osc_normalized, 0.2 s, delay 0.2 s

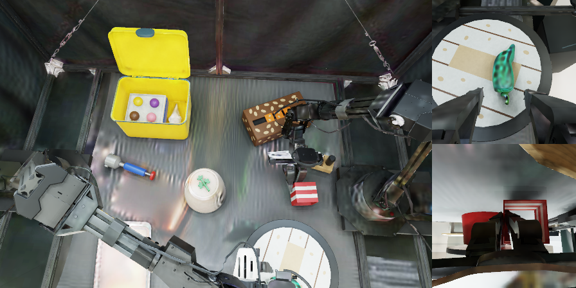R 17 -234 45, -81 -7 -58, 9 -100 0, 1. L -234 -144 153, 0 -63 -78, -100 0 -1, 51. Camera -189 -24 871, 37 2 -93, 6 -100 0

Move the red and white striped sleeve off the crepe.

[0.001, 0.002, -0.037, 0.000, 0.000, 0.000, 1.00, -0.004, 0.002, -0.005, 0.000, 0.000, 0.000, -0.53]
